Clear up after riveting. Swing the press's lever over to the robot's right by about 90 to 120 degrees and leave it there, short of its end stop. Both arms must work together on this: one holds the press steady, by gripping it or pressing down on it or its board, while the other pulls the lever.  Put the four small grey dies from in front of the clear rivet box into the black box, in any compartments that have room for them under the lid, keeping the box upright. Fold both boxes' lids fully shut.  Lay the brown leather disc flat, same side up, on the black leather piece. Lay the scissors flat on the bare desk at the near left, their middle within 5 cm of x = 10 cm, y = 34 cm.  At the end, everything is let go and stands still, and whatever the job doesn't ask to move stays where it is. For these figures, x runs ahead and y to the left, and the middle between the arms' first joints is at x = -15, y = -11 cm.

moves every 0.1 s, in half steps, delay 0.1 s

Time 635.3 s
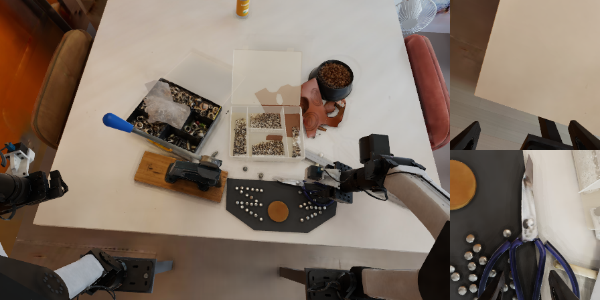C567 R569689298454588511520499598048 L387667288497599512595500530094

R500522494494504500500
R500522494494504498500
R500522494492504499500
R500522494492504499500
R500522494492504499500
R502522494494504498500
R502522494494504498500
R502522494494504498500
R500522494494502498500
R500522494494502498500
R496490496494500500494
R490458499494500502494
R466452501494498502500
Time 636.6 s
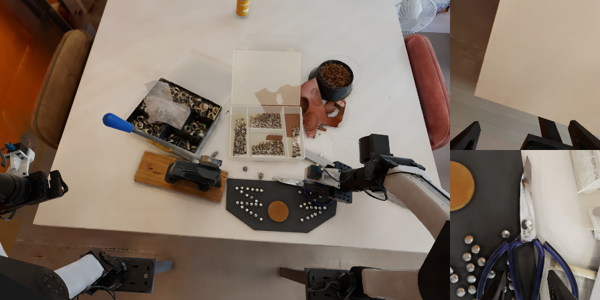C567 R568688298453588510520500598043 L387667288497599512595500530094

R440450509496494504500
R428478506496494504500
R436500505496498506500
R450510508498502506500
R467522513
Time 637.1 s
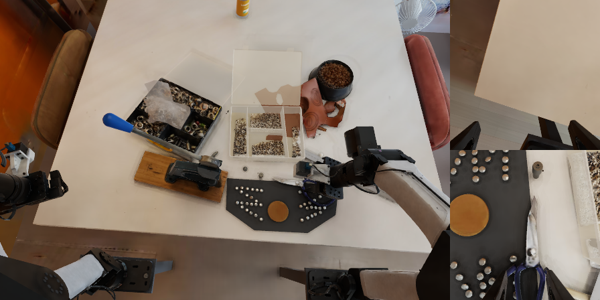C567 R559684299452587507516501599043 L387667288497599512595500530094

R477530510
R483534507
R487524507
R489518507
R488518505
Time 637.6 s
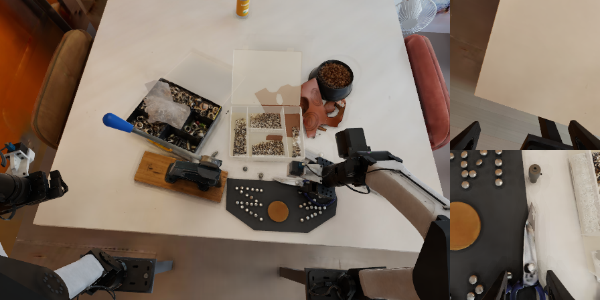C567 R556688301451587508517501599043 L387667288497599512595500530094

R488522503
R488526501
R490524503
R490518503
R492516499
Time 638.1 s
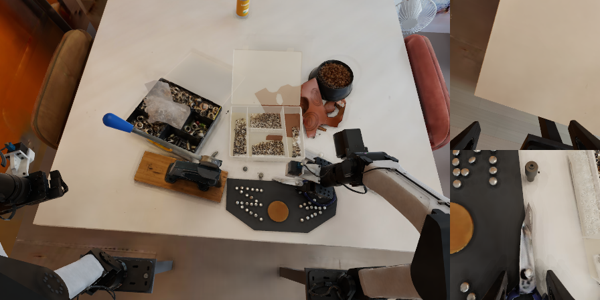C567 R556690301450586508517501598043 L387667288497599512595500530094

R494516496
R496516496
R496516496
R496516496
R496516496
R496516494
R498516494
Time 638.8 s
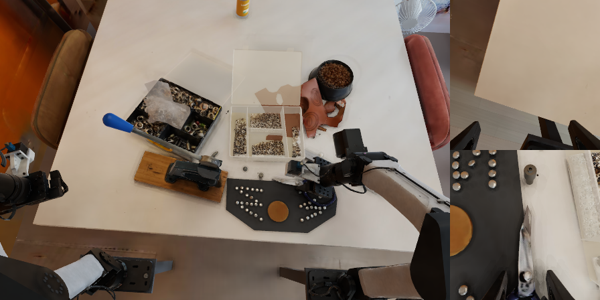C567 R555690302449586508517501598043 L387667288497599512595500530094

R500516494
R502516494496500494500
R501516492496500494500
R499492492496498494493
R499468492496498494493
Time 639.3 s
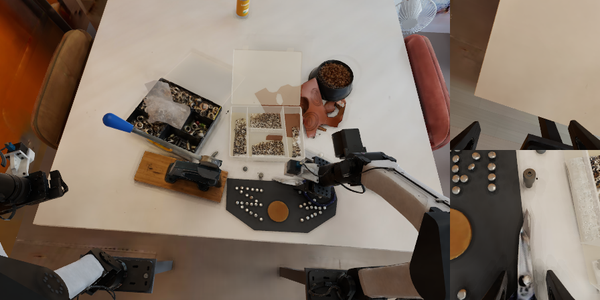C567 R554690302448585508517501598041 L387667288497599512595500530094

R488468495498500494491
R478470502502500496495
R480474504
R489486509
R499494514506504498500
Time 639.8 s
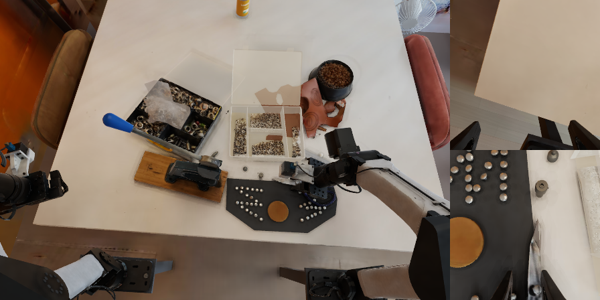C567 R551689300450586504516504599032 L387667288497599512595500530094

R499500516506502498500
R499500512
R499506508
R501512508
R500516506
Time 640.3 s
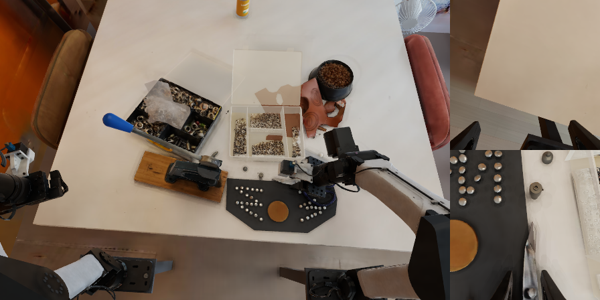C567 R550690301450586506516502599032 L387667288497599512595500530094

R500518506
R500512504
R502512502
R502512502
R504512500
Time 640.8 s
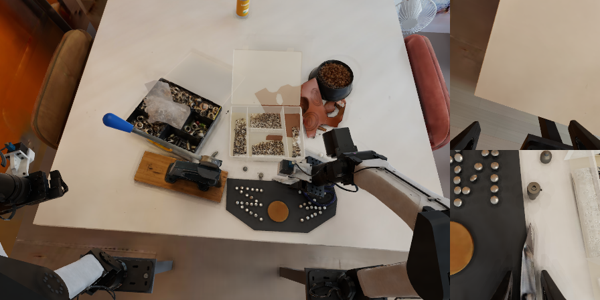C567 R550691302449586507516502599032 L387667288497599512595500530094

R504512500
R504512500
R504512500
R504512500
R504512500
R512508503500508496500
R518506505500512496500
R522506504500514496500
R527508506500516494500
R531508510500520494500
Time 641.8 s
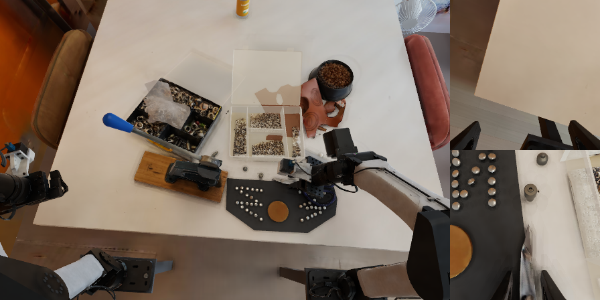C567 R550691302448585508519503598032 L387667288497599512595500530094

R531508510499520492500
R531510514499524490492
R531510518499526490492
R531510514499522488495
R531510510501518488500
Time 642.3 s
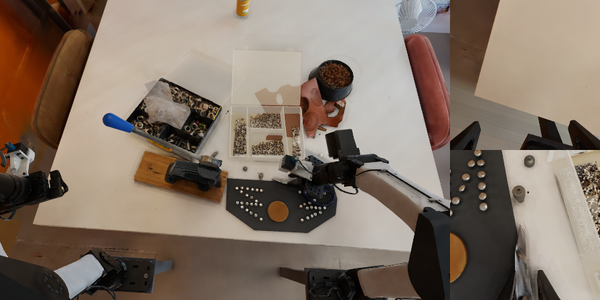C567 R550691304446583512527504596024 L387667288497599512595500530094

R531510508501514488477
R529510508501510486477
R529512506501508486492
R531512506501508486500
R531512506501508486500
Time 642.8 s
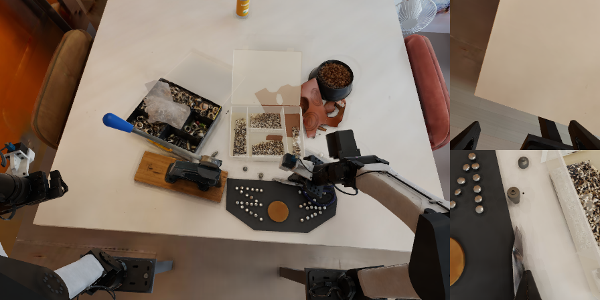C567 R550691304446583513531505595000 L387667288497599512595500530094

R531512506501508486500
R531512506501508486500
R531512506501508486500
R531512506501508486500
R531512506501508486500
R531512506501508486500
R531512506501508486500
R531512506501508486500
R531512506501508486500
R528486504499502484540
R526460502497496482540
R537450481495490484540
R540444467495484490540
R547460458497484492538
R547474460500484494519
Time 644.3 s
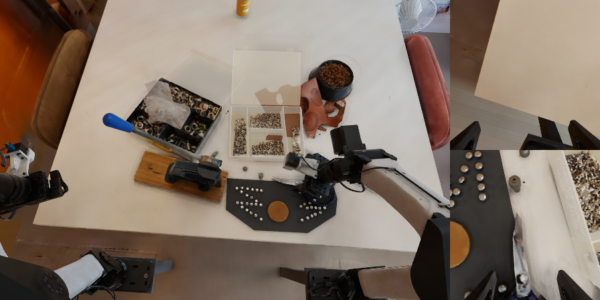C567 R555687302452587509528505596073 L387667288497599512595500530094

R534482473502486496500
R523496484502490498500
R513506493504492498500
R512514497
R512514501
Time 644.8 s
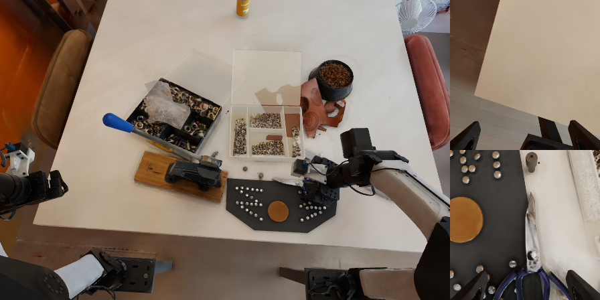C567 R559688298453588505523506597084 L387667288497599512595500530094

R511514507
R509512507
R507512510
R507512508
R507512508
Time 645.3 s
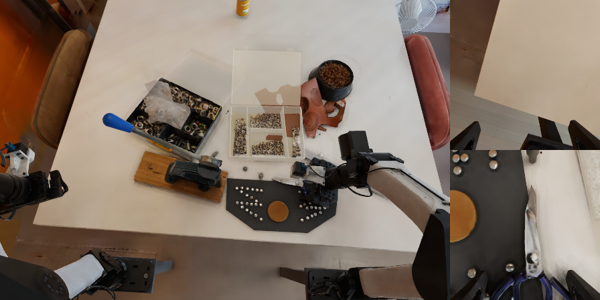C567 R560691299453588505522506597084 L387667288497599512595500530094

R506508504
R508504499
R508500499
R506500500
R508500499
R508500499
R506500500
R508500499
R508500499
R506500500
R506500500
R506500500
R508500499
R508500499
R506500500
R506500500
R506500500
R506500500
R506500500
R506500500
R506500500
R506500498
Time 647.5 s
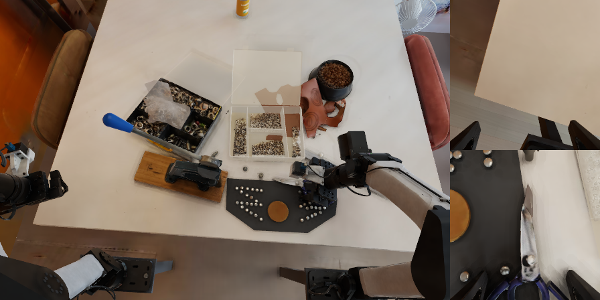C567 R560692300453588506522505597084 L387667288497599512595500530094

R504500498
hold
hold
R504502498500500500493
R504502498500500500493
R502500500500500500486
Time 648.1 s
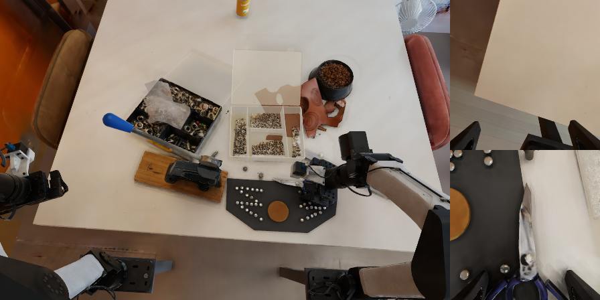C567 R560692299453588506522505598080 L387667288497599512595500530094

R502500502500500498486
R502500504500500498486
R502500504502502498493
R502500504502502498493
R502502504500502498493
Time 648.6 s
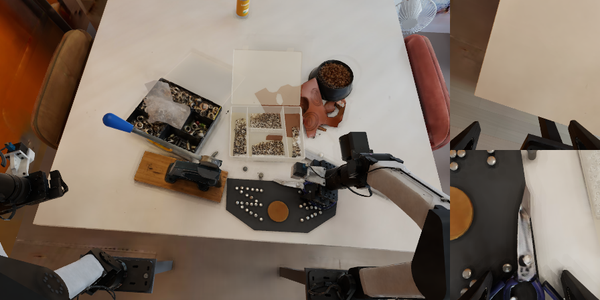C567 R560692299452588505521505598074 L387667288497599512595500530094

R502502504
R502500504
R502500504
R502500504
R502502504
R502500504
R502500504
R502500504
R502500504
R502500504
R502500504
R502500504
R502500504
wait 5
R500500502502500500486
R498500502502500500493
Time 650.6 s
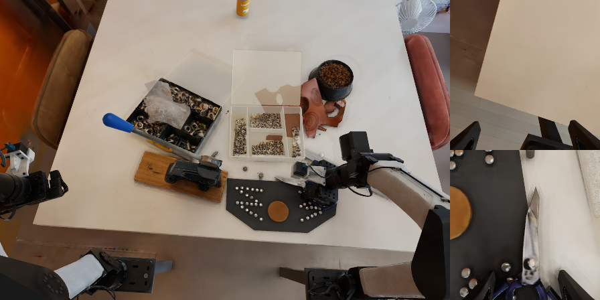C567 R560692299453588506522505597065 L387667288497599512595500530094

R498500502502500500486
R498500500500500500493
R496462504500500500493
R495422508502500500493
R488388499502502502490
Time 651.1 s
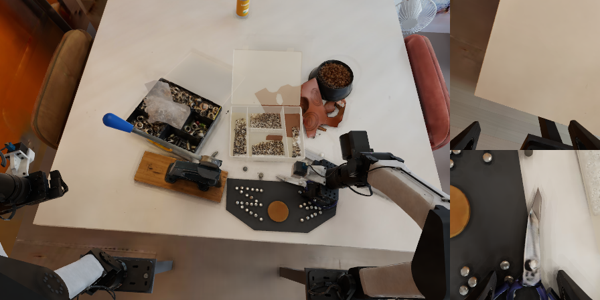C567 R562691301456589505523505597065 L387667288497599512595500530094

R474364478504504506490
R450388450501510508490
R426422430499512508490
R414452422495514508490
R439474439493514509490
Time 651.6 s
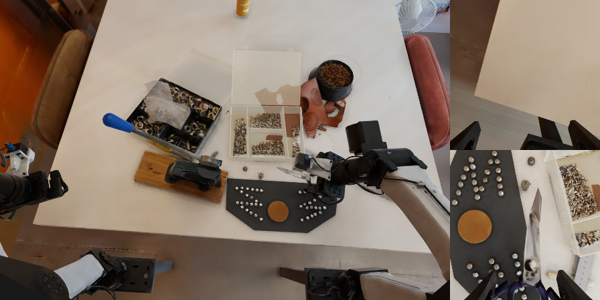C567 R556673297457589513527499596065 L387667288497599512595500530094

R438484457497518508490
R429490465499520508490
R409492461503518508490
R424486476505516510490
R427484484507518510490
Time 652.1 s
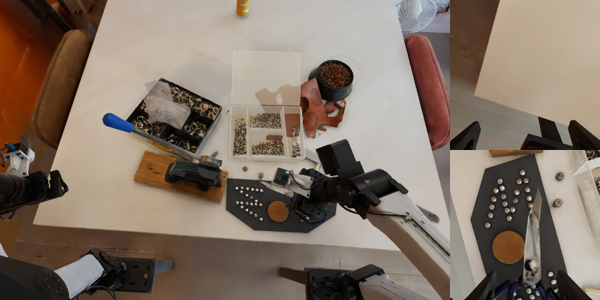C567 R543673287460591512534503594065 L387667288497599512595500530094

R421484486509520509490
R406484479509518509490
R425482484509516511490
R427482490507510513490
R419484490505502512490
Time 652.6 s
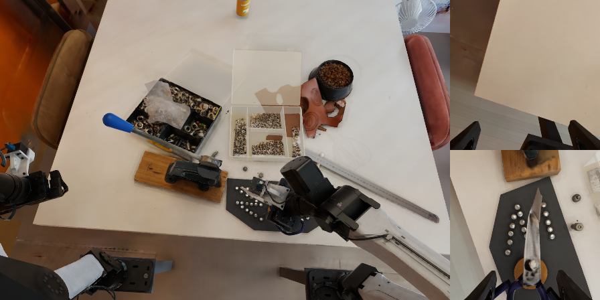C567 R529673283462591518543500590065 L387667288497599512595500530094

R402486482505494512490
R415480489505492514490
R411470493507492515490
R403468494507490517490
R387470487507486515490
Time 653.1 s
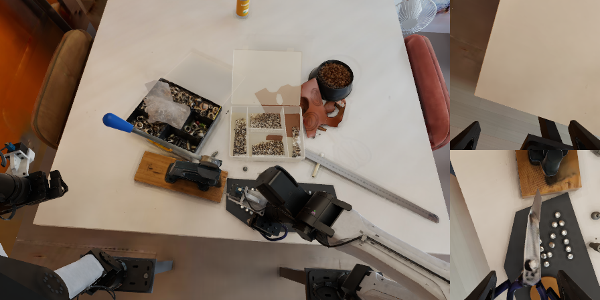C567 R516675279463592516539500592065 L387667288497599512595500530094

R407472487505486516490
R409472489505488516490
R405472489505486516490
R386474485503482516490
R405474485503486516490
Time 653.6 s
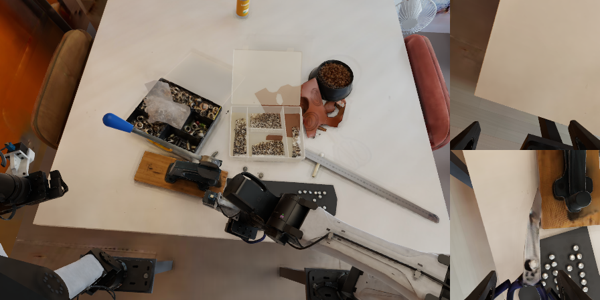C567 R503676277462592514533499595065 L387667288497599512595500530094

R407474489503488516490
R403476490503488516490
R389480489501486516490
R407480487501488516490
R409482491501494516490
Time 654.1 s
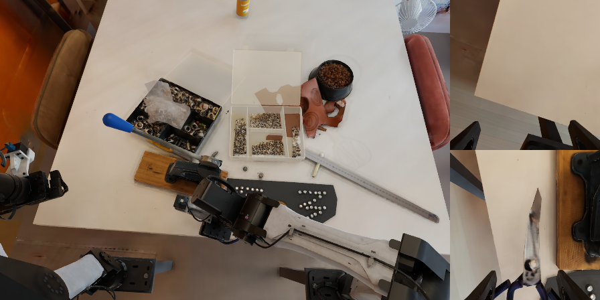C567 R486678276460591512526499597065 L387667288497599512595500530094

R405484495501498514490
R390486499499500514490
R409486495499500514490
R415490497499502514490
R414492501499502512490
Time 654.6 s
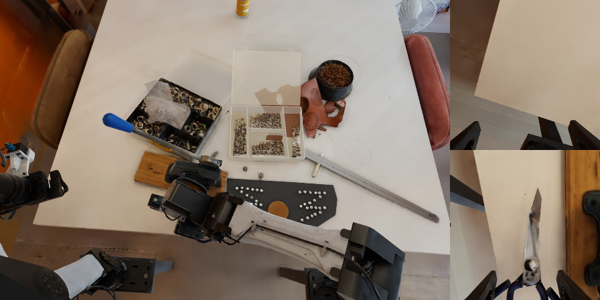C567 R472681277460591512528500596065 L387667288497599512595500530094

R396496506499502512490
R416492501499500512490
R421498496497502510490
R419500496497502510490
R406502501497502510490
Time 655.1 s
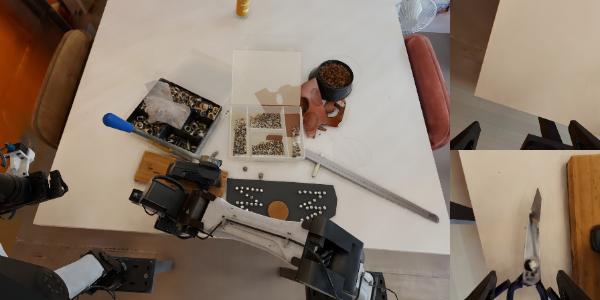C567 R459684281459590514532500595065 L387667288497599512595500530094

R431498493497500508490
R445502490496498506490
R453500490498496506490
R443500492499494510490
R455496487499494508490
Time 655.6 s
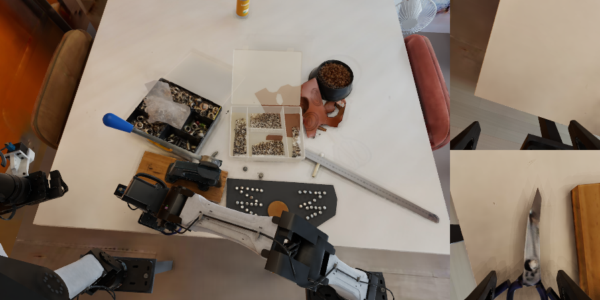C567 R449689284459590515535501594065 L387667288497599512595500530094

R461496485499492508490
R461490483499492508490
R459490485499492510490
R461490483499492510490
R463492483499492508490
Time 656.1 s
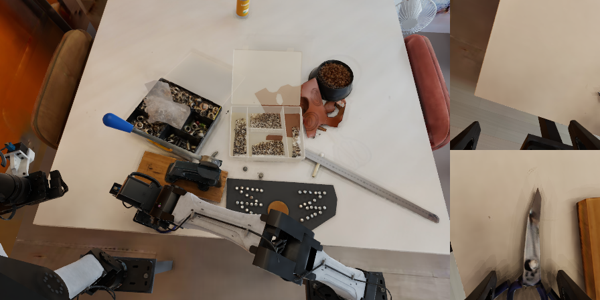C567 R445693286459590515535500594065 L387667288497599512595500530094

R463490483499492508490
R463492483499492508490
R468494480499492508490
R474494478499492508490
R476494478498494506490
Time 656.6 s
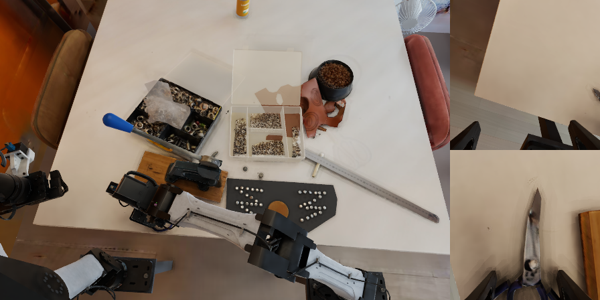C567 R442693287458589515535501594065 L387667288497599512595500530094

R476494478498494506490
R476494478498492506490
R478494478498492506490
R478494478498492506490
R478494478498492506490
R478494478498492506490
R478494478498492506490
R478494478498492506490
R480494479498494506490
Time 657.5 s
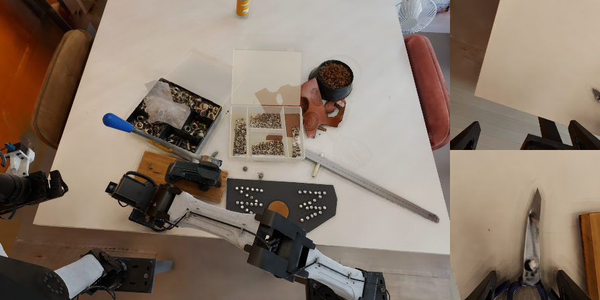C567 R442693286458589515535501594065 L387667288497599512595500530094

R485494483498494506490
R489494491498496504490
R494494496
R494494498
R494494498
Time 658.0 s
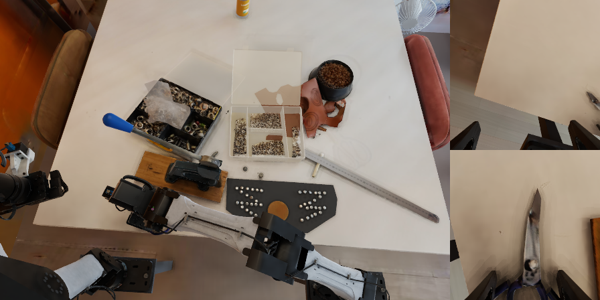C567 R440693284457589515534501594065 L387667288497599512595500530094

R494494498
R496494498
R496494498
R496494498
R496494500
R496494498
R496494500
R496494500
R496494500
R496490500
R496486500
R496484500498498504527
R498484500500500502527
R498484500500500502518
R500484500
R510456497
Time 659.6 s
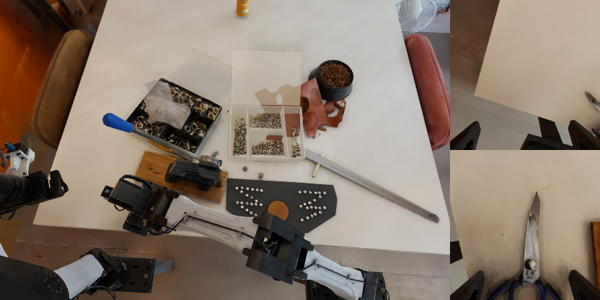C567 R439692284456588514533501594090 L387667288497599512595500530094

R518430495
R523410492
R538400475500502504493 L522504494500490500500
R551394460500506506493 L543508491500480500500
R566406445500510504486 L561512483500472500500
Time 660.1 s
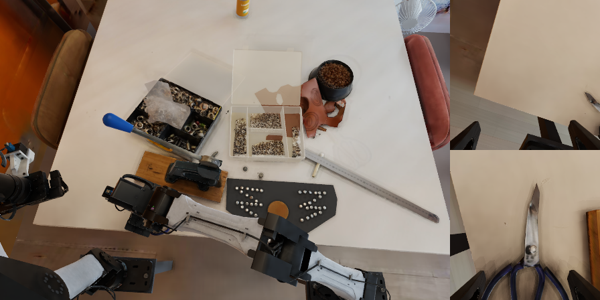C567 R444688282459590513533502594086 L388667288496599512595500532094

R543430461502508506486 L545508488500476502500
R543446465502510506486 L541510487498470502500
R554456468502514504486 L545514484496466500500
R571454460502516502486 L557518482496462500500
R575442460504516504486 L561514481496460502500
